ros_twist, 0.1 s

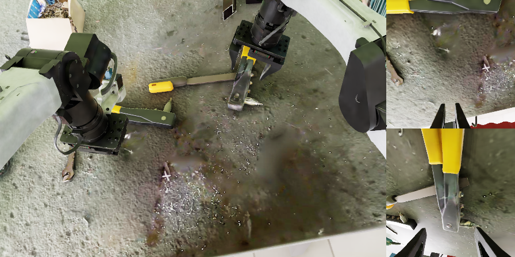R 469 -103 68, -7 35 -94, -47 -84 -28, 62. L 323 190 110, -1 1 -100, -35 -94 0, 14. Camera 3 -3 718, 48 5 -88, -15 -98 -14

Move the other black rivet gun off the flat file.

right_twist: {linear: {x: 0.000, y: 0.000, z: 0.000}, angular: {x: 0.00, y: 0.00, z: 0.00}}
right_gripper: {position: 0.062}
left_twist: {linear: {x: 0.056, y: -0.027, z: -0.014}, angular: {x: 0.01, y: -0.02, z: -0.70}}
left_gripper: {position: 0.029}
